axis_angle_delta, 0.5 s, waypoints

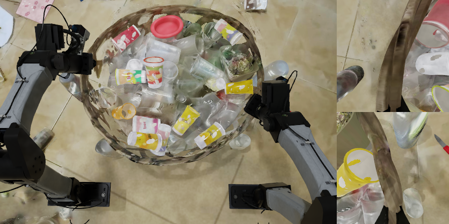R 309 -296 267, 45 -5 -89, -46 -87 -18, 10. L 436 265 318, 39 -31 -87, -20 -95 25, 6. Camera 86 -9 1085, 23 2 -97, 1 -100 -2

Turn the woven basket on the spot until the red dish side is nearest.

right position: 8.0 -0.2 2.3; rotation: 0.07 -0.18 0.98 16.9; gripper: 0.1
left position: -6.5 0.9 1.9; rotation: 0.06 -0.09 0.99 16.3; gripper: 0.0
